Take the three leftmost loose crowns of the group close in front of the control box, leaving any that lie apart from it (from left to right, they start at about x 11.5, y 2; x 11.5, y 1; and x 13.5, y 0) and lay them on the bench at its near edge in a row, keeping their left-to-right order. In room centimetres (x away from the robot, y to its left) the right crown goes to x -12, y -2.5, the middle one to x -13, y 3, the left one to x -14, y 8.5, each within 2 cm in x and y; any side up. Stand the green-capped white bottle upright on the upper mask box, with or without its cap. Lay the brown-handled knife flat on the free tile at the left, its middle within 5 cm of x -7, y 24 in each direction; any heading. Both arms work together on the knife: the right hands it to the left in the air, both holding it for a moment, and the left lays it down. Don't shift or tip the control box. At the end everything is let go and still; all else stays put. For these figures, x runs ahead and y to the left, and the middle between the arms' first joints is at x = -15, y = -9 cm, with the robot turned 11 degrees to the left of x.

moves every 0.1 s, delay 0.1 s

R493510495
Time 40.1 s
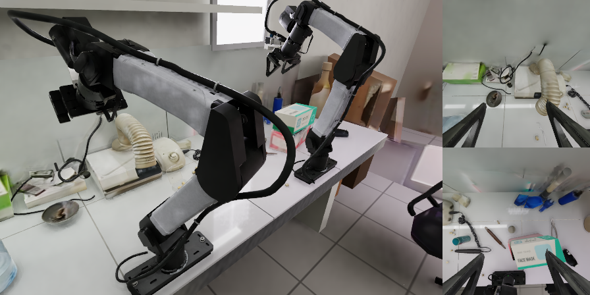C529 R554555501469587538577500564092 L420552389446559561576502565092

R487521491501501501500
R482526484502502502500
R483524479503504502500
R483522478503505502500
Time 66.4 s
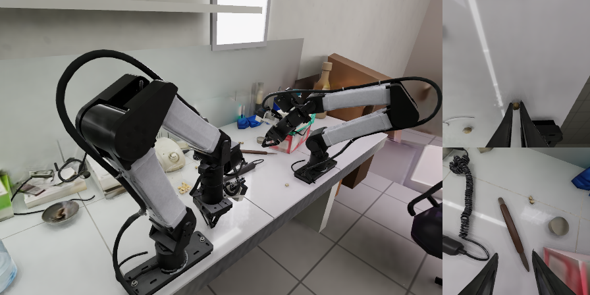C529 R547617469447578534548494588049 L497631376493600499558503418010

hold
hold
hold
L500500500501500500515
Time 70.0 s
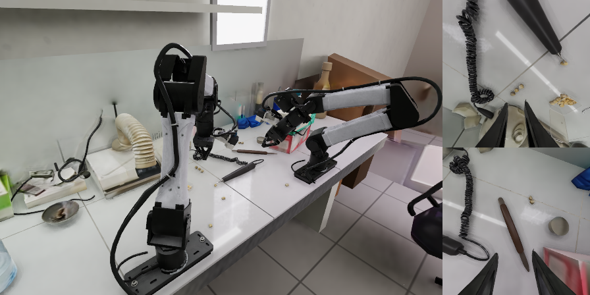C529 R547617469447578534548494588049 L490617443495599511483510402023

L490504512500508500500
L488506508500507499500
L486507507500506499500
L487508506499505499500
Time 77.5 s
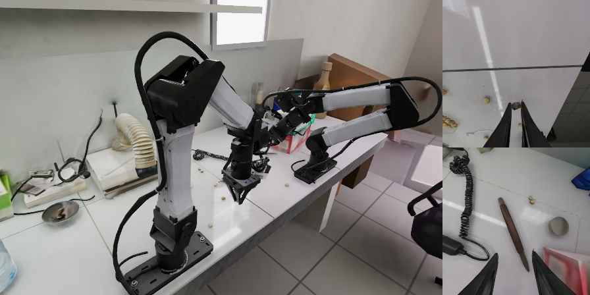C529 R547617469447578534548494588049 L517627395494600498561502421013

L499510493
L498511493
L498512493
L498508494
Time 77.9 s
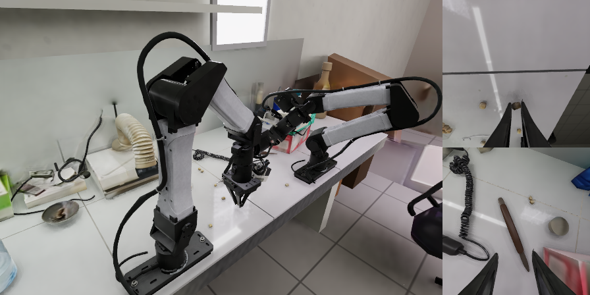C529 R547617469447578534548494588049 L518629395494600498561502421013

L497505494
L498503495
L498503495
L498503495
L498503495
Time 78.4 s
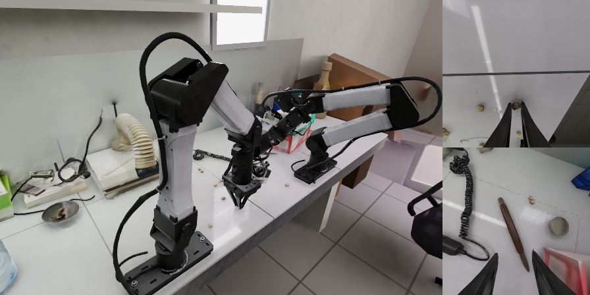C529 R547617469447578534548494588049 L518630394494600498561502421013

L498501497
hold
L499498501
L499498501
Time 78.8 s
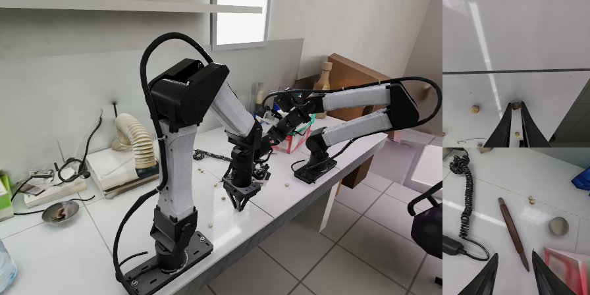C529 R547617469447578534548494588049 L517631393493600497561502421013

L500498501
L500498501
L500498501
L500498501
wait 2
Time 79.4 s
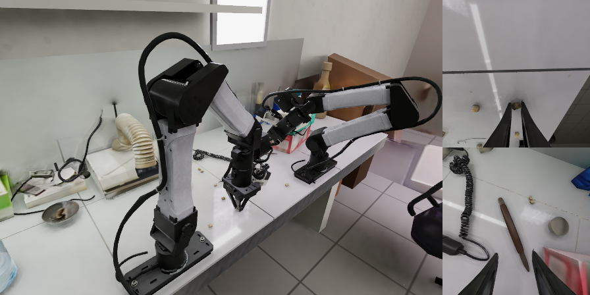C529 R547617469447578534548494588049 L518631393494600498561502421013

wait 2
L500500500500501500514
L500500500500501500512
L500500500500500500509
L500499500
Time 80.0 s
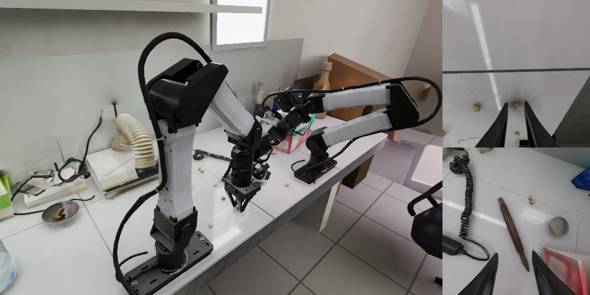C529 R547617469447578534548494588049 L517631393494600498561502421024

L500486500
L500473500
L499462512502497499500
L500457526504493497500
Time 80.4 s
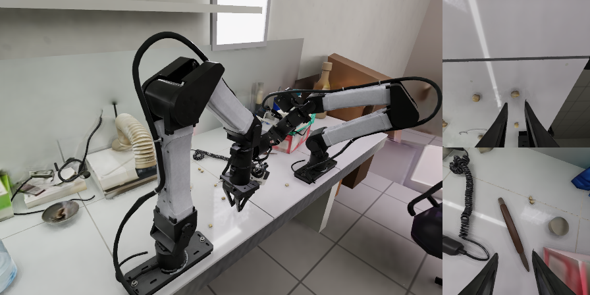C529 R547617469447578534548494588049 L516625391492600496561502421024

L494469536504486497500
L487481542504479497500
L483491543502476498500
L481497543500475499500
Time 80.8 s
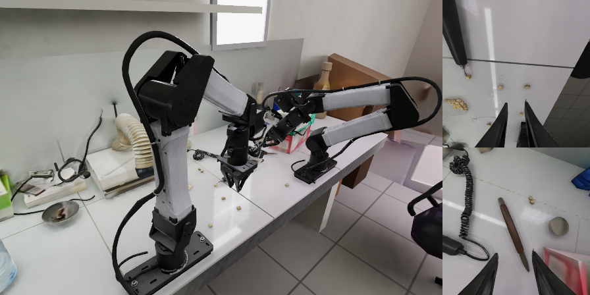C529 R547617469447578534548494588049 L513616403496600500574503433024

L480500543500474500500
L480500543500474499500
L480499544500474499500
L479499544500473499500
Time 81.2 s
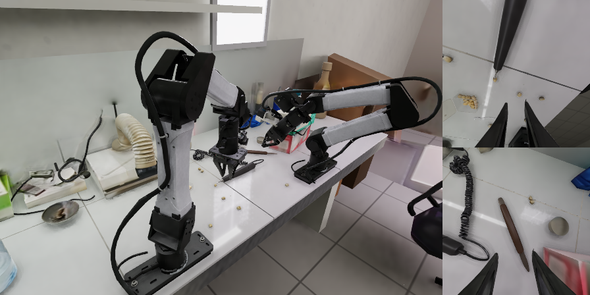C529 R547617469447578534548494588049 L506616416497600501589503454024

L479500544500473499500
L478501543500473499500
L478501543500473499500
L477502543500473499500
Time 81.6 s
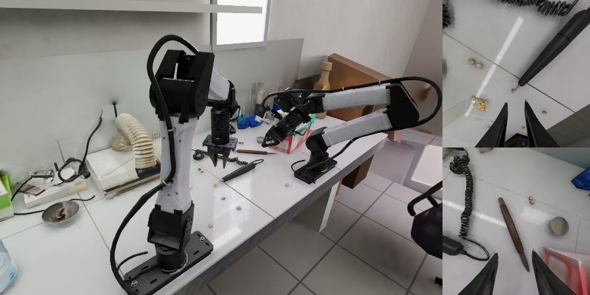C529 R547617469447578534548494588049 L499615430498600501598503478024

L476503542500473499500
L476504538500474499500
L481505527499479499500
L481508520499481499500
